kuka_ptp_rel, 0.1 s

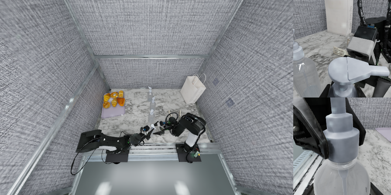R joints 39 104 13 81 -61 -9, 138 -6 111, -17 98 -9, 99 17 -1, 65. L joints -82 65 10 47 -32 -3, 133 8 176, 64 -75 -12, -76 -65 -2, 29. Camera -120 56 905, 62 -1 -79, -1 -100 0

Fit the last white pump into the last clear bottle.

R: PTP_REL {A1 0.10, A2 0.00, A3 -0.02, A4 -0.24, A5 0.35, A6 -0.15}
R: GRIP(60.3)
L: PTP_REL {A1 0.00, A2 0.66, A3 -0.02, A4 0.41, A5 -0.03, A6 -0.11}
L: GRIP(17.9)
